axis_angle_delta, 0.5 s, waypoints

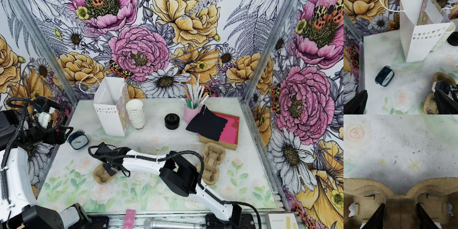R 261 220 46, 36 36 -86, 71 -71 -1, 44. L 304 385 304, 77 -19 -60, -25 -97 -1, 94. Camera -135 -59 896, 64 -1 -77, -2 -100 0

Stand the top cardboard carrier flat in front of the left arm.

right position: 0.7 1.0 -0.8; rotation: 0.71 -0.68 -0.18 2.6; gripper: 2.6
left position: 0.0 0.0 0.0
